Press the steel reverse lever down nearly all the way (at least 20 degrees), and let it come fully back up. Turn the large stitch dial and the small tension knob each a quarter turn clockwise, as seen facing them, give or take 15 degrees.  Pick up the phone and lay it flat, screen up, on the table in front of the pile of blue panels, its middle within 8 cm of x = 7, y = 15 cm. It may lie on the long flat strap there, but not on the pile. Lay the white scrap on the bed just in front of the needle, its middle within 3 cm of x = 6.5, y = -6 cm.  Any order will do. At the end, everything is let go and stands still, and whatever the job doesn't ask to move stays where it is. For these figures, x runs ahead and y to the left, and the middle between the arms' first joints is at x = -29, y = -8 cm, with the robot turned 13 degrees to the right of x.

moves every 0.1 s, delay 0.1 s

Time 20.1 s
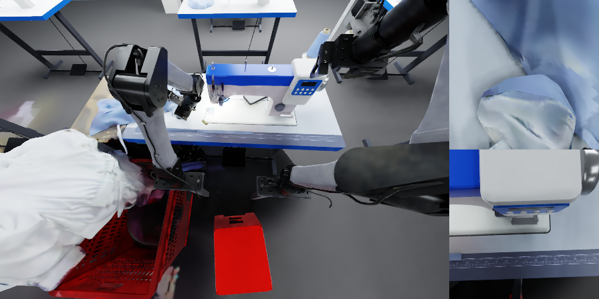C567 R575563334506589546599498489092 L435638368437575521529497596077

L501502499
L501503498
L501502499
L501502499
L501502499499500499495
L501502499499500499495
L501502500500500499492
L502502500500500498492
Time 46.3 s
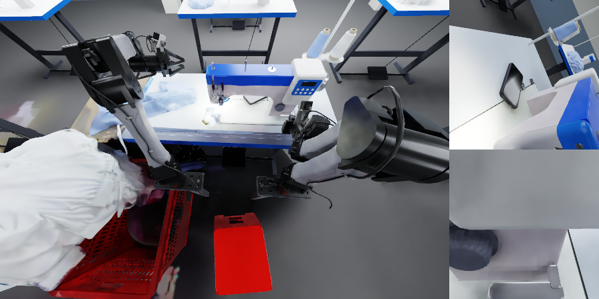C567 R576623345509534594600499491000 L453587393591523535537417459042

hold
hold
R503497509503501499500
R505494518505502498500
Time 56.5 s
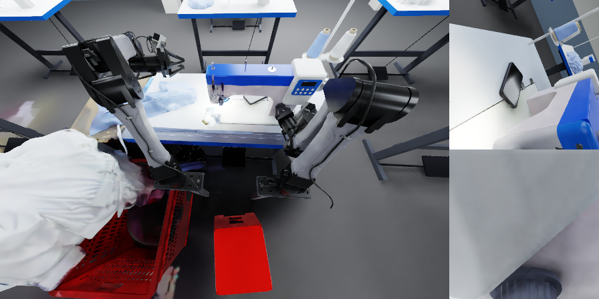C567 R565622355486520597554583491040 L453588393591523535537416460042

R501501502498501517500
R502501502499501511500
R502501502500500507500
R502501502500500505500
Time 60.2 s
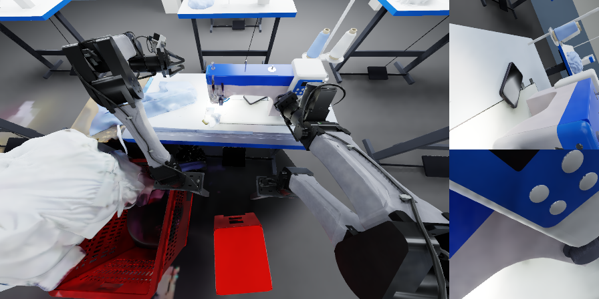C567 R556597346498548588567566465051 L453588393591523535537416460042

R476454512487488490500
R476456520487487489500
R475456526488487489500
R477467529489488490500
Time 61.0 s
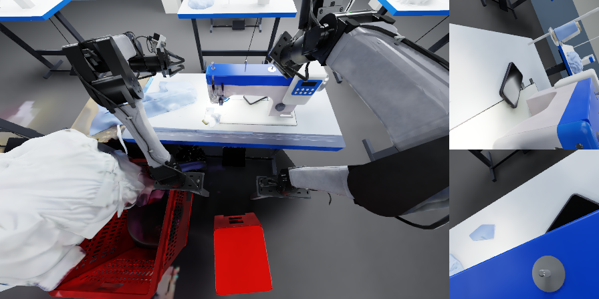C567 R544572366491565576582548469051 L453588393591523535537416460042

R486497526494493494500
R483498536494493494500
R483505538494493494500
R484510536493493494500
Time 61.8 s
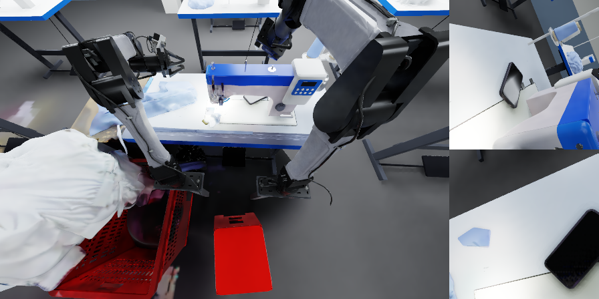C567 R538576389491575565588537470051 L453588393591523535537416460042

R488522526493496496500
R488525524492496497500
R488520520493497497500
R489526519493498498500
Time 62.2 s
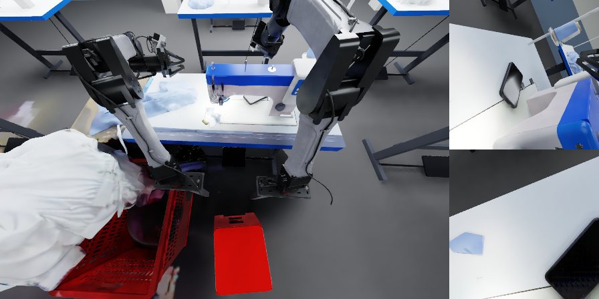C567 R537584401492580560589532469051 L453588393591523535537416460042

R489530517492499499500
R490523512494499499500
R490527512494500500500
R491530510493501501500
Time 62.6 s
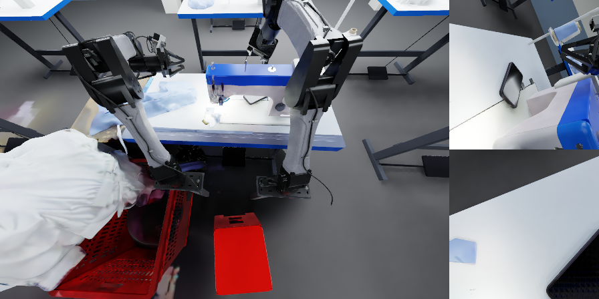C567 R536591406493583555590530467051 L453588393591523535537416460042

R490533513494503502500
R490539512493504503500
R491542506491506503500
R492539505491507503500
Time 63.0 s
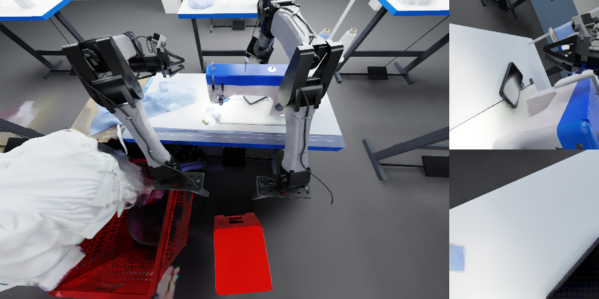C567 R535603410494587550588528463051 L453588393591523535537416460042

R493536501491507504500
R493535497491508503500
R493526495492506503500
R494525493492506503500
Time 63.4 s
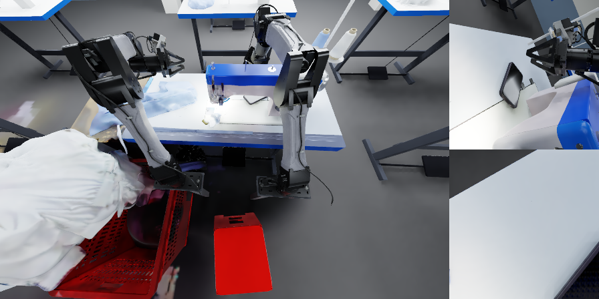C567 R535612411494589545585527456051 L453588393591523535537416460042

R494525492491506502500
R494525492491506502500
R494521493492505502500
R494519492493505502500
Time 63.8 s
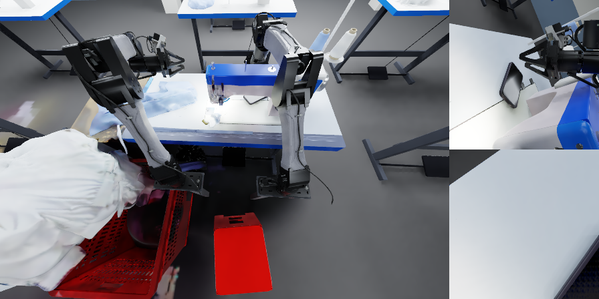C567 R535618410495592539582526449051 L453588393591523535537416460042

R494515492494504502500
R494514492494504501500
R494517491493504501500
R494518491493503501500
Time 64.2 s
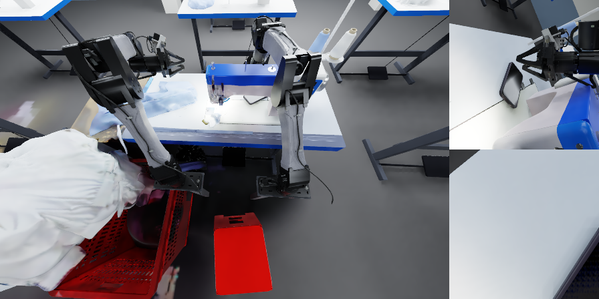C567 R535620410495593538580526446051 L453588393591523535537416460042

R494518494494503501500
R494515496496502501500
R493513497496501501500
R493510497497501500500
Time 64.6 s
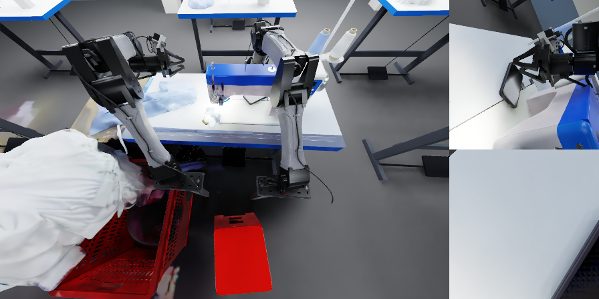C567 R535623409496594535579525444051 L453588393591523535537416460042

R493510497497501500500
R494508496497501500500
R494508496
R494508496
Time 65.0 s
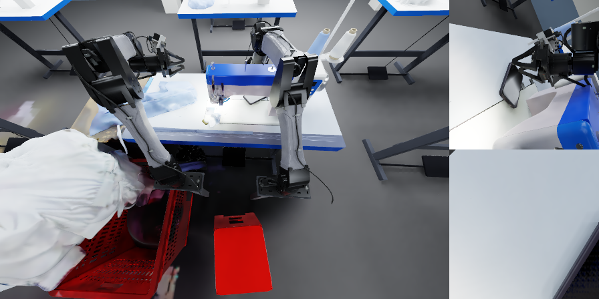C567 R535623409496594535579525443051 L453588393591523535537416460042

R494507496
R496505496
R498501498
hold
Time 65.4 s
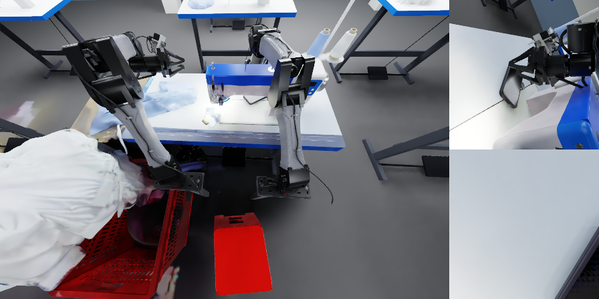C567 R533625408496594533578523443051 L453588393591523535537416460042

hold
hold
hold
hold
R502504497498504502540
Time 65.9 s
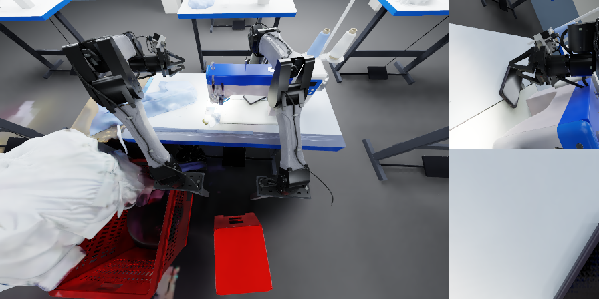C567 R533625408496594533578523442051 L453588393591523535537416460042

R502508493496508503540
R503512488493511503521
R503517483490512503500
R504519479488513503500
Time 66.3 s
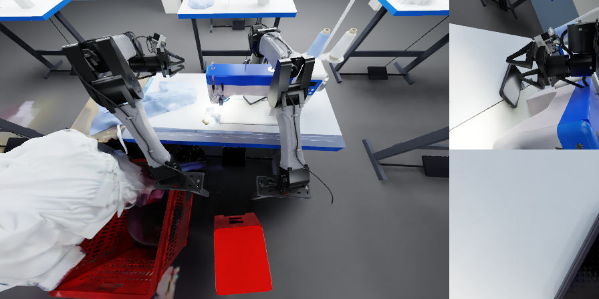C567 R533625408496595532574524437090 L453588393591523535537416460042

R504520477487513502500
R503518474486514502500
R503516472486514501500
R503513471486513501500
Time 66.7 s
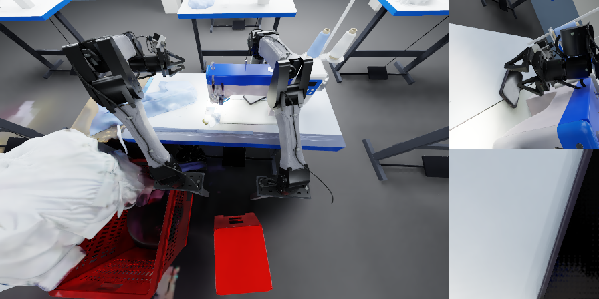C567 R534629403498597523565519426090 L453588393591523535537416460042

R502512472487511501500
R502510477489508500500
R501511477489507500500
R501510479490506500500
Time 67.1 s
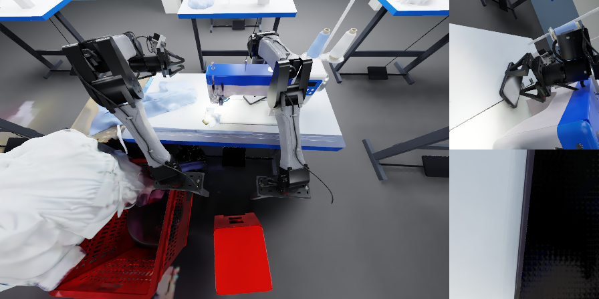C567 R535631398499599515556513418090 L453588393591523535537416460042

R500511479490505500500
R500511481491504500500
R500512480491503499500
R499513480490503499500
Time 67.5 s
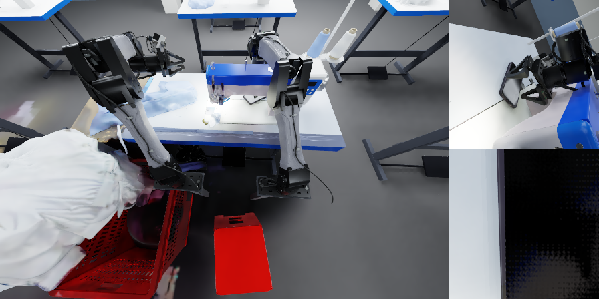C567 R535632395499599510552509415090 L453588393591523535537416460042

R499513481491503499500
R499511485493502500500
R499508489495501500500
R499507489495500500500
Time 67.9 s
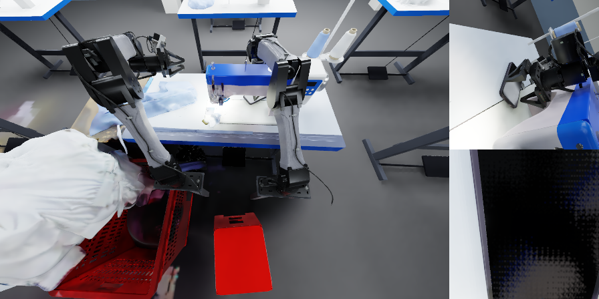C567 R535633393500600507550506414090 L453588393591523535537416460042

R499506490496500500500
R499506490495500500500
R499506490496500500500
R499504492497500500500
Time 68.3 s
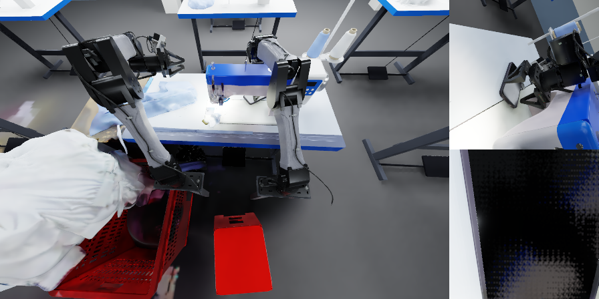C567 R535634392500600505550505413090 L453588393591523535537416460042

R498503493
R498498498
R498495501
R499496501
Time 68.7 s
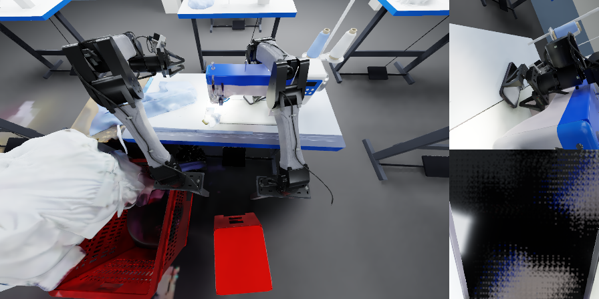C567 R535636390501600502550501413090 L453588393591523535537416460042

R500496501
R500496501
R500496501
R500496501
R500496501
R500496501
R500496501
R502497501500500499500
R504499501500501497500
R505500501500501496500
R505502502500501495500
R504504504501500495500
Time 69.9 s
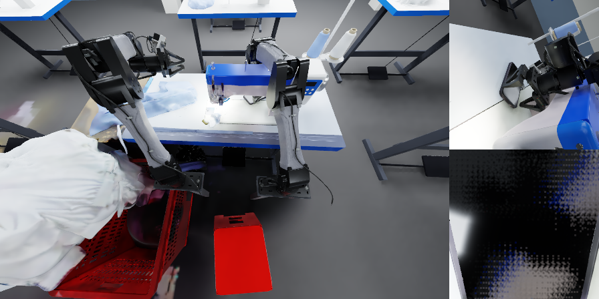C567 R535636390501600501549501413090 L453588393591523535537416460042

R502506506502500496500
R501507506502500496500
R501509506502500496500
R501511506502499497500
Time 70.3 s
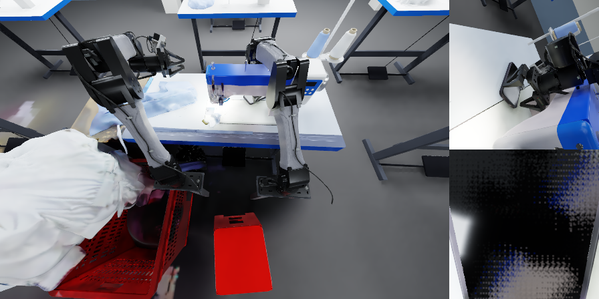C567 R535636390502600502549501413090 L453588393591523535537416460042

R502513505501499497500
R503514504501500497500
R503514502500500497500
R504514500499500496500
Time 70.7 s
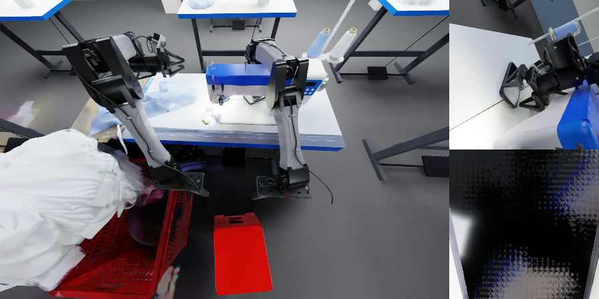C567 R535637390502600502549500413090 L453588393591523535537416460042

R503511502500500497500
R503510502500500497500
R503510502500500497500
R503510503500500497500
R503510503500500497500
R503509503500500497500
R503509502500500497500
R502509502
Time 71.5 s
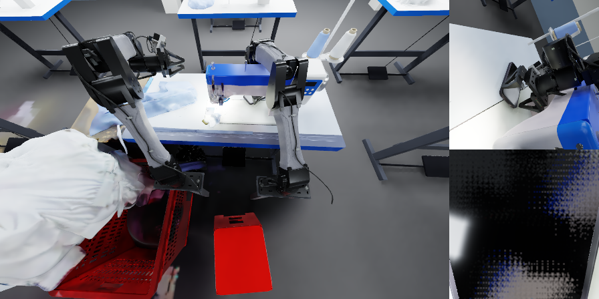C567 R536638389504600501549499413090 L453588393591523535537416460042

R501508502
R500507501
R500504501
hold
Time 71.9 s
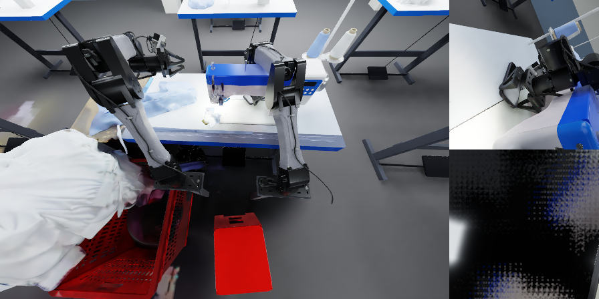C567 R536640389505600500549498413090 L453588393591523535537416460042

hold
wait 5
R499500501501499500460
R499500501501499500460
R500500500500500500460
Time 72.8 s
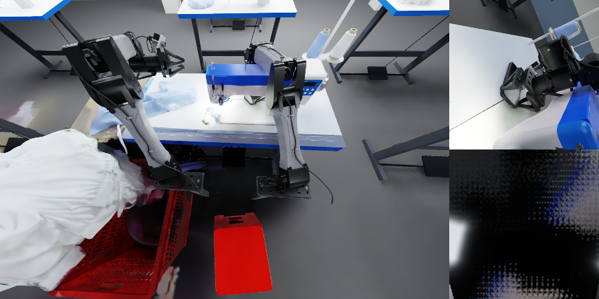C567 R536640390505600501549498413079 L453588393591523535537416460042

R500500499500500500460
R500500499500500500460
R500498500
R500496500
R500492501
R499489503502500501490
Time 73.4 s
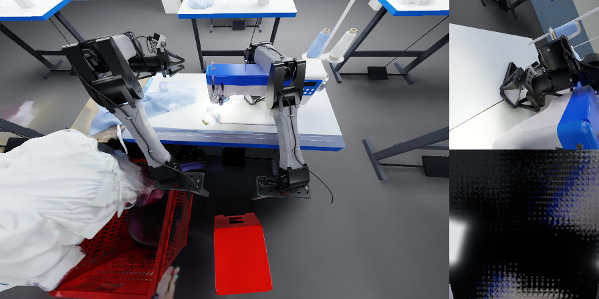C567 R536640390505600501549498413080 L453588393591523535537416460042

R499487503
R499484502
R499485502
R499485501
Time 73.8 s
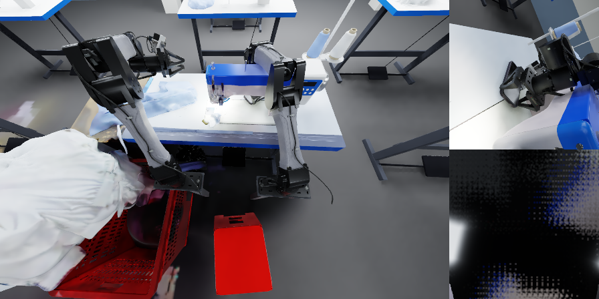C567 R536639391505600503549500413080 L453588393591523535537416460042

R500488498
R500489497
R500489497
R500490496
